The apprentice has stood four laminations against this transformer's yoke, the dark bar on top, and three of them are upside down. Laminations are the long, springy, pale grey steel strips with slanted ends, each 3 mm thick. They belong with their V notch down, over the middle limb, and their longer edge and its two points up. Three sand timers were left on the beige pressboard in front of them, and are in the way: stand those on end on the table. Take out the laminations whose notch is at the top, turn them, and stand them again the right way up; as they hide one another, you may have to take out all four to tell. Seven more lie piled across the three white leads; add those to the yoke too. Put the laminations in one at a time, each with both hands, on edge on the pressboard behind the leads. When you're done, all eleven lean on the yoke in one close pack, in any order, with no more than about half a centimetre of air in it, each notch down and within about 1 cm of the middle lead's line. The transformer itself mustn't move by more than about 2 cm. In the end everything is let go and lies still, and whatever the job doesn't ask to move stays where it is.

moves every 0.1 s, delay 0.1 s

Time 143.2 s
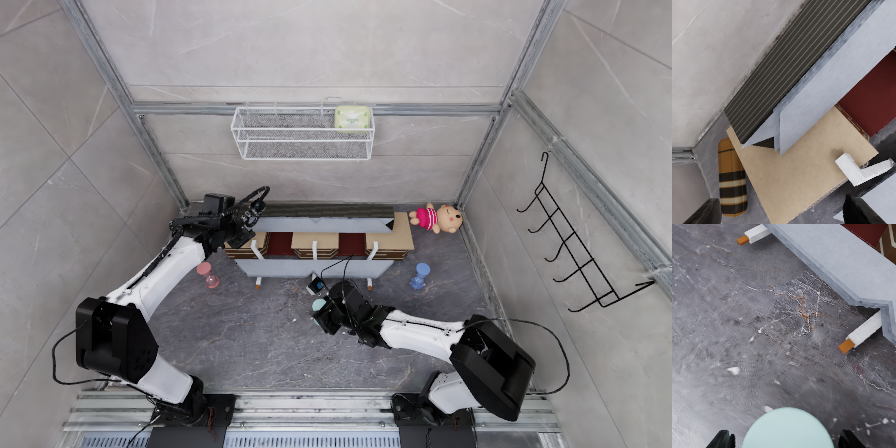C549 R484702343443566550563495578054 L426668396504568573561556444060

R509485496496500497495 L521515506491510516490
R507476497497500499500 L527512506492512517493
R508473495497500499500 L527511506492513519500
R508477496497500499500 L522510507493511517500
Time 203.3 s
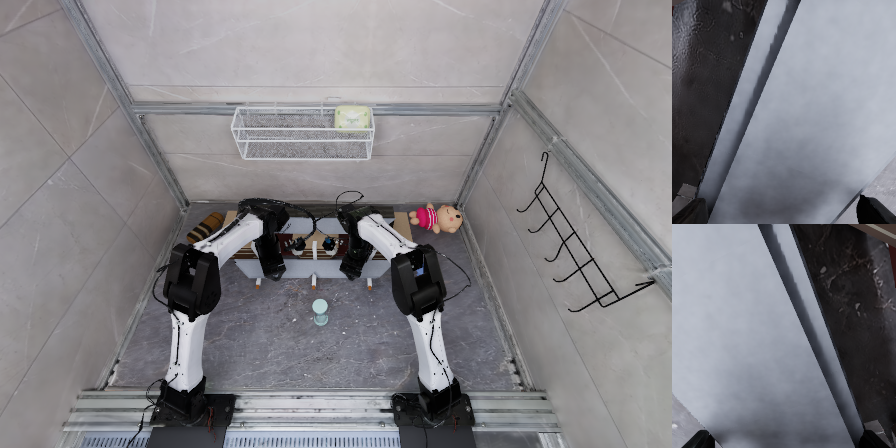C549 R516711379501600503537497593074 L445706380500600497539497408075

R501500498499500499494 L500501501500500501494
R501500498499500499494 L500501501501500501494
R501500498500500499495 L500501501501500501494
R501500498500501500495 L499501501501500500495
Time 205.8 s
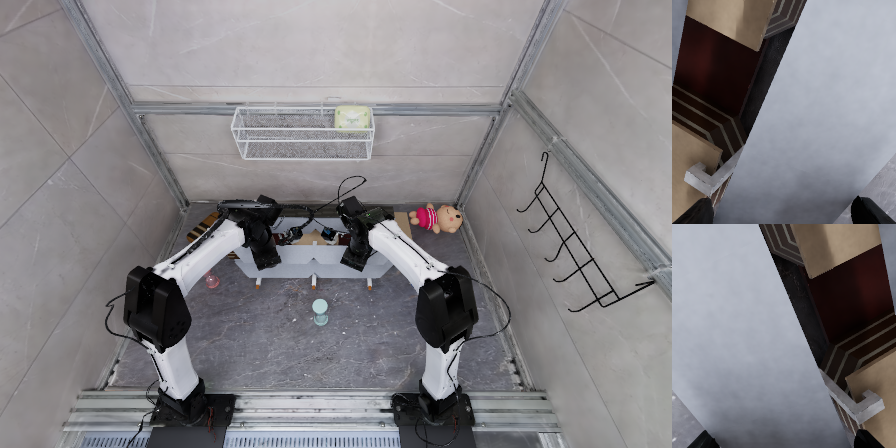C549 R516688379501593538538465586072 L445684381501594533537530412071

R492455543535506508500 L503454540536492492500
R492452547537507509500 L504451543538492490500
R492451549539507511500 L505449545539492489500
R492451548540507512500 L505449546540492488500
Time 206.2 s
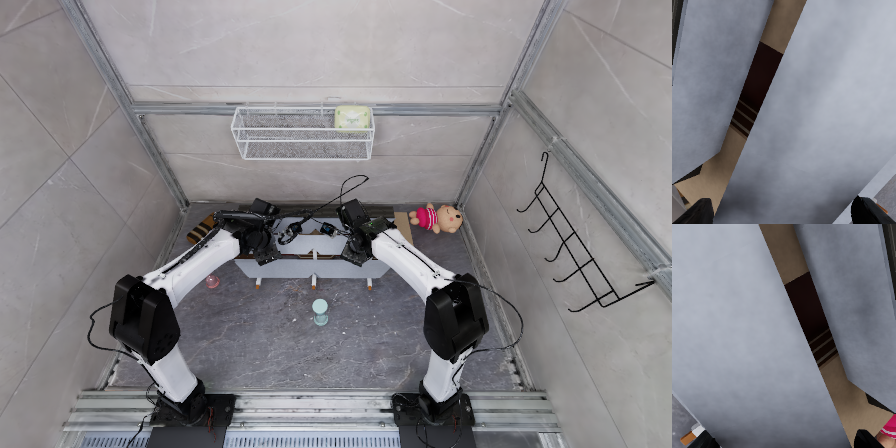C549 R515684388502580561537443573072 L445680388501582557537552423071

R492451548541507514500 L505449546541492487500
R492449549543506514500 L505448545543492485500
R493449549544506515500 L504448545544493485500
R494448549546506516500 L503447544546494484500
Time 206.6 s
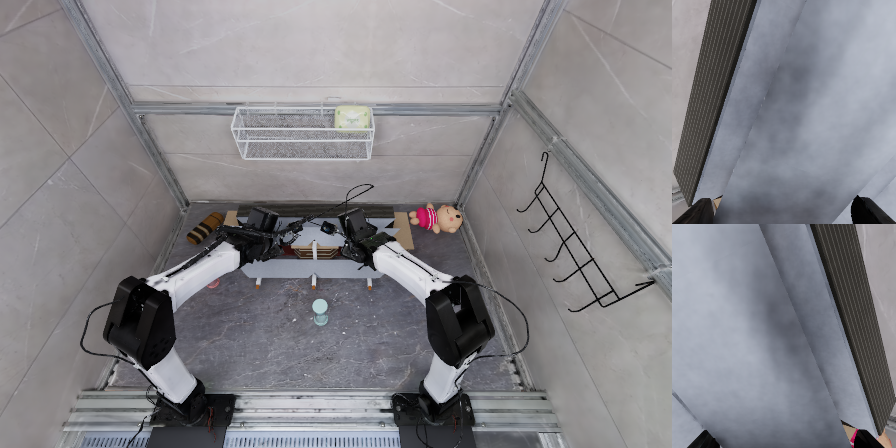C549 R516685397502563578537427558072 L445681396500566575537569438071

R496447548546505515500 L502445543546494484500
R497449547545505515500 L500448542545495485500
R497457541541504514500 L500457538540495486500
R498466534536504512500 L499466532536496487500
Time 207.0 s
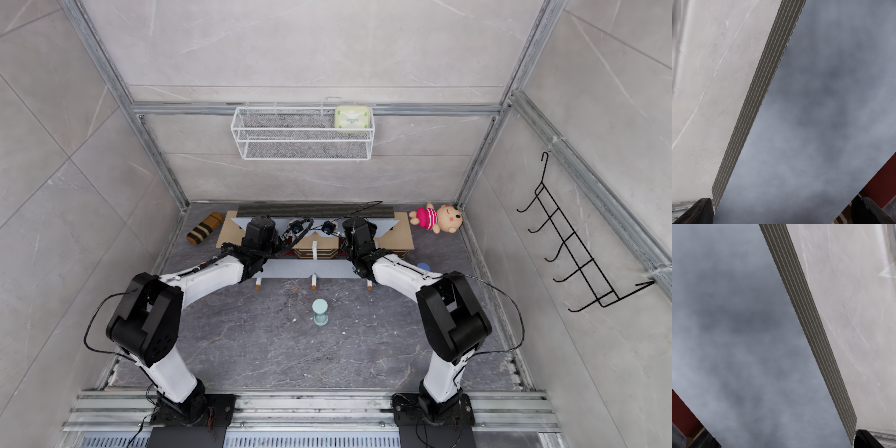C549 R516684406501539592537414536072 L445681405501543590537584460071

R498473525527503510500 L499474522527497490500
R498478520520502507500 L499478516519498492500
R498484515514502507500 L499484511514498493500
R499491512511502506500 L500492509511499494500
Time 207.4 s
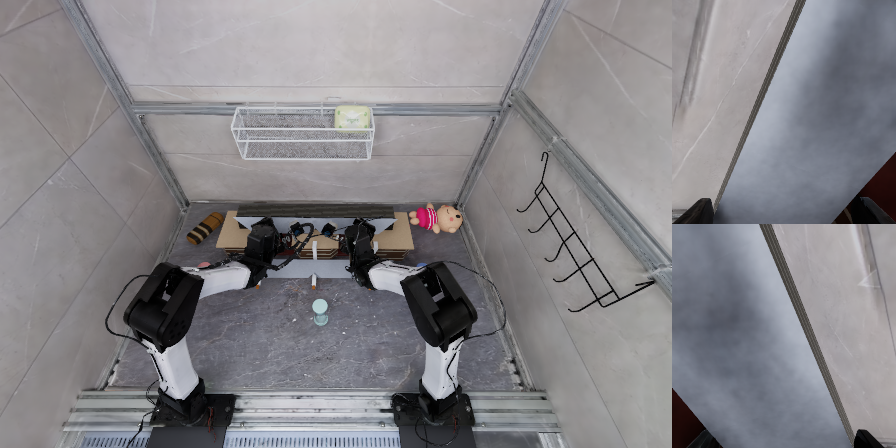C549 R516687410501529596537411526072 L445684408501533595538587469071

R499493510509501506500 L499493507509499493500
R499495509508501506500 L499495507507499494500
R499494510508501505500 L499494506507499494500
R499495510508501505500 L499495507507499495500
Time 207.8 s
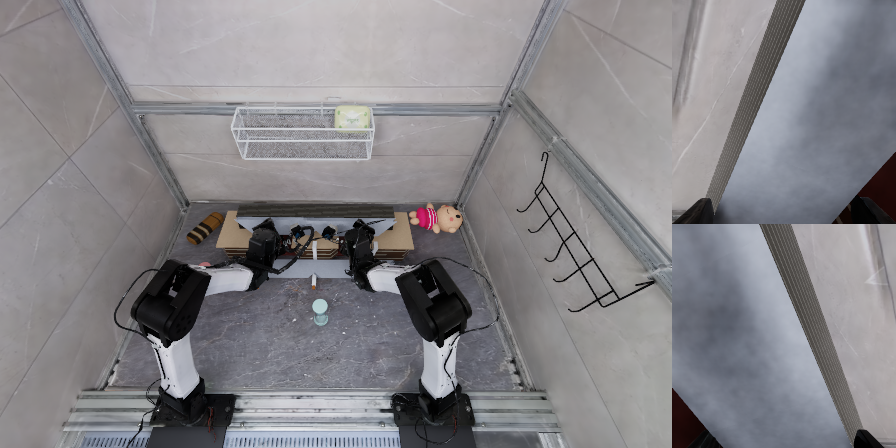C549 R516691411501528596537411526072 L445688409501532595538588470071

R499495510508501505500 L499495506506499495500
R499492511507501504500 L499492508506499495500
R499489513507501504500 L499490510506499495500
R499489515506501503500 L499490511506499496500
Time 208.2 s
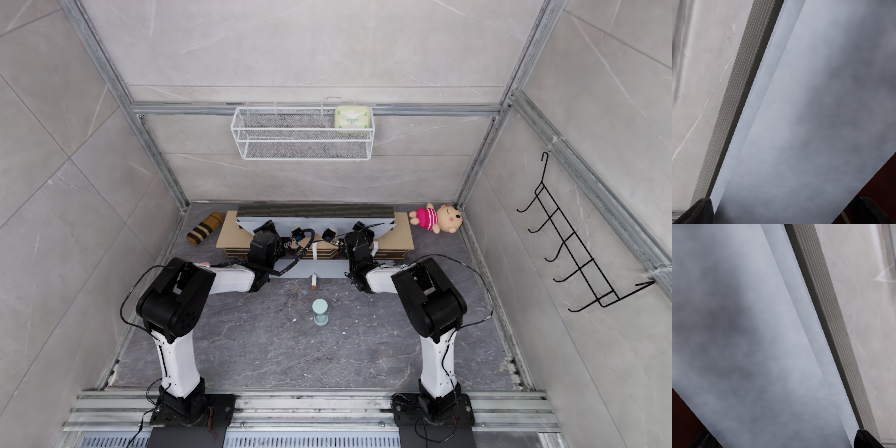C549 R516694411501528596537411526072 L445691409501532595537588470071

R499492516506500503500 L499492512505499496500
R499494516505500502500 L499495513504500497500
R499495515504500502500 L499495512503500497500
R499494513504500502500 L498495509503500497500
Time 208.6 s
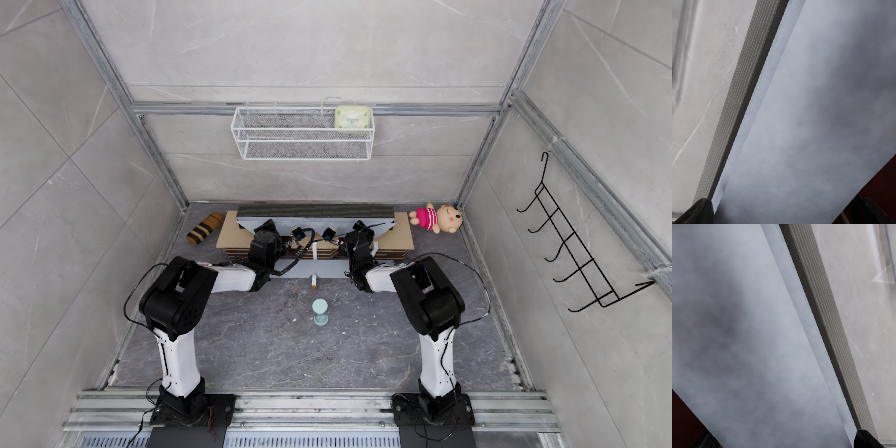C549 R516694413502526596537410524072 L445691411501530595537588471071

R499495511503500502500 L498496507502499497500
R499495510503500502500 L498496507502499497500
R499495510503500502500 L498496507502499497500
R499495510503500502500 L498496507502499497500
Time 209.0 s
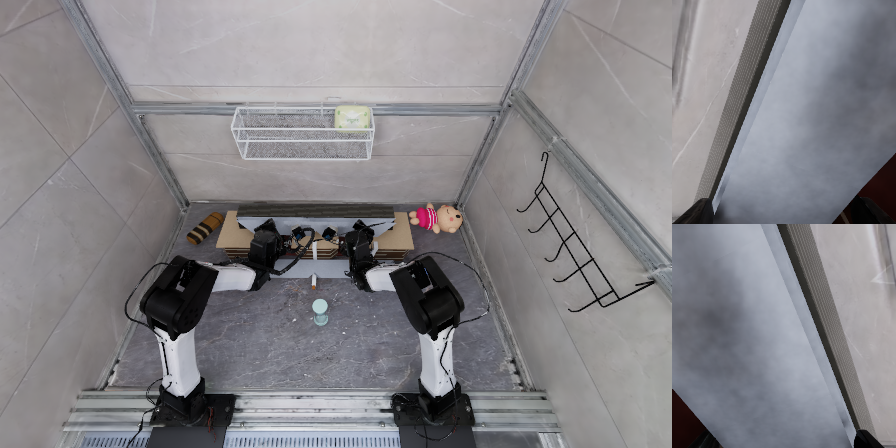C549 R516694413502526596536410524072 L445691411502530595537588471071

R499495508503500502500 L498496506502499497500
R499495505503501502500 L498496504502499498500
R499495503502501502500 L499496502502499498500
R499495502 L499496502502499498500
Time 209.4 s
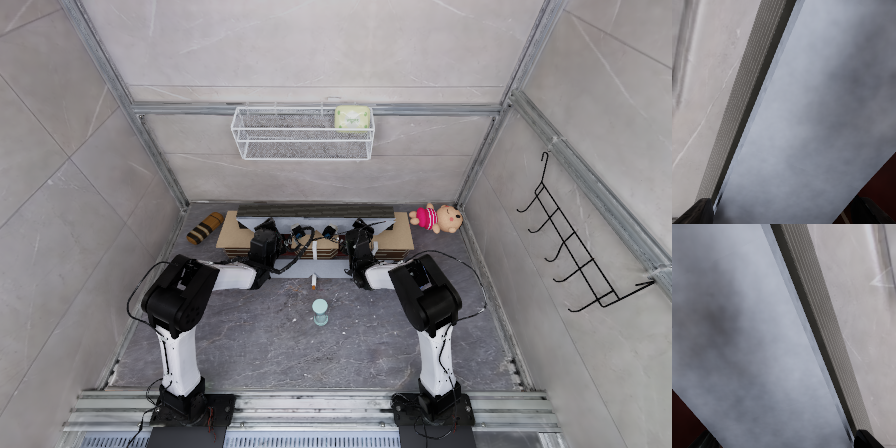C549 R516694415501525597536410523072 L445691412502530595537588472071

R499495501 L499496501
R499495501 L499496501
R499495501 L499496501
R499495501 L499496501
R499496501 L499496501
R499496500 L500496501
R499496500 L500497501
R499496500 L500497501
R499496500 L500497501
R500496500 L500497501
R500496501 L500497500
R500496501 L500497500
R500496500 L500497500
R500497500 L500497500
R501497500 L500497500
R501497500 L500497500
R501497500501500501518 L500497500501499499519
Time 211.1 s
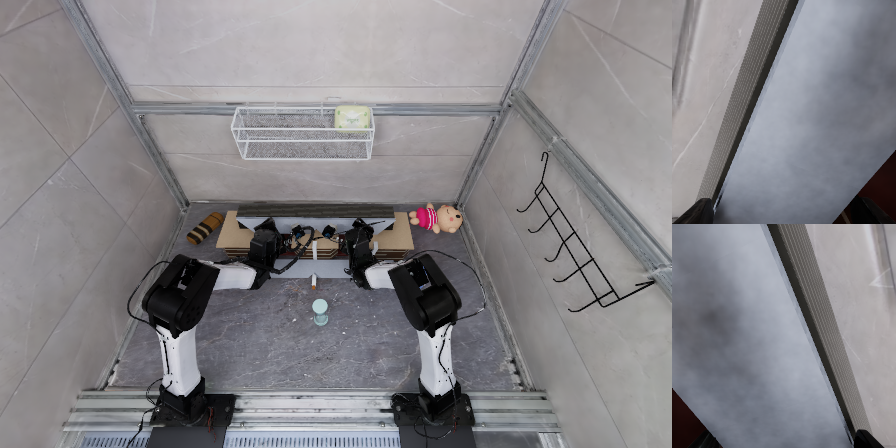C549 R516694415501525597536410523072 L445691412502529596538588472071

R500497500502500501518 L500497500501500499519
R500498499501498492511 L501500499500503508511
R500502498500495482500 L504504497498506518500
R501504495499495479500 L504505494497507521500
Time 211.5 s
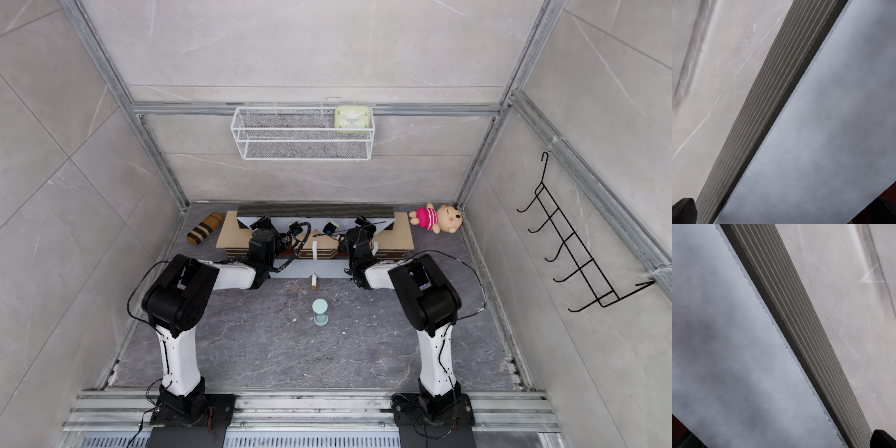C549 R516692416501523597543412520089 L444689413500526596544586476089

R501504492498495479500 L504505491497507520500
R502505488497496481500 L504506487496506518500
R503506485497496483500 L503507484496506516500
R504505480494496482500 L502506479493505517500
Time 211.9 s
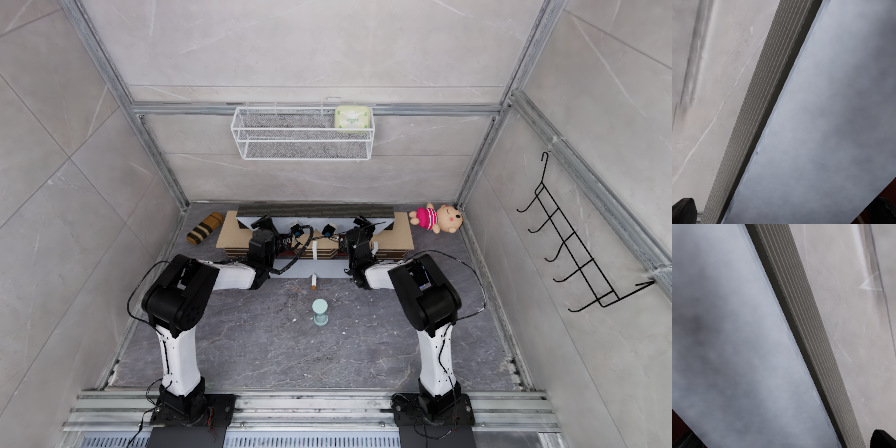C549 R516693415502523597534408521089 L443690412499527596536590475089

R505504478491496481500 L501502477490506517500
R506503475483497482500 L500499474482505516500
R508508471475497483500 L501502469475505515500
R508513469469498486500 L502509466468504513500
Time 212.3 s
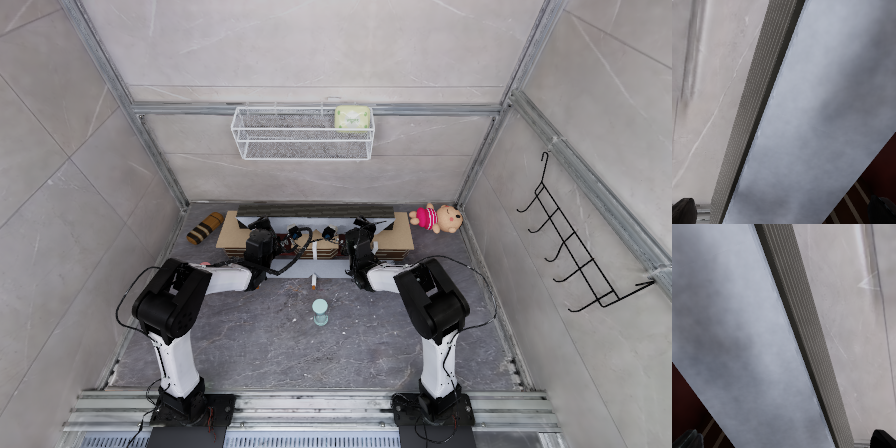C549 R517690410503530595529408528089 L441687408497534594532590469089

R507515468466499489500 L504513464465504510500
R505518465464499491500 L504518460463503508500
R504523460462498492500 L503523455461504507500
R504524456461498494500 L503523451460504506500
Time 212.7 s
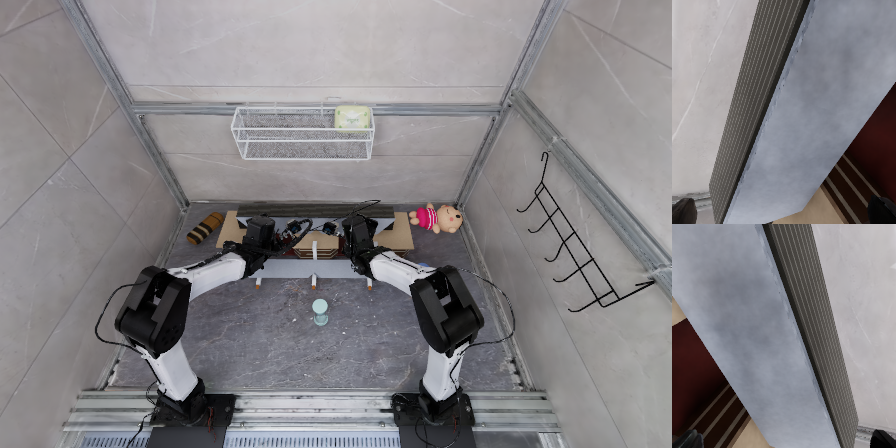C549 R518687405507551585532418547089 L441684404494555583534580450089

R505523454460497495500 L503521449459505505500
R505521452460497495500 L503518448459505504500
R505521451460496496500 L503519446459506503500
R505526451459496496500 L503525445458506503500
